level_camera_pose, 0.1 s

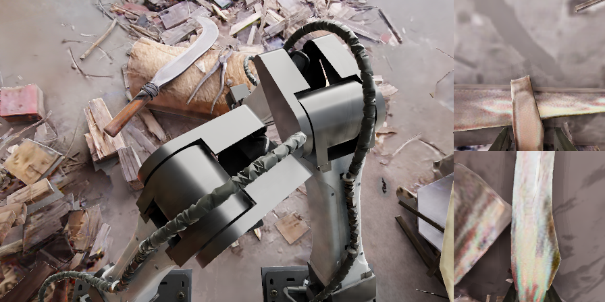R 67 713 256, 0 100 -2, 92 -1 -40, 22. L 46 708 97, -2 100 -2, 38 -1 -92, 38. Camera 725, 2 93 36, 100 -2 0
R517678314500600498592499460022 L512677274498600498538499408038

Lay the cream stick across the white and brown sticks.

R518678314500600498590499457000 L512674275498600499538500408038
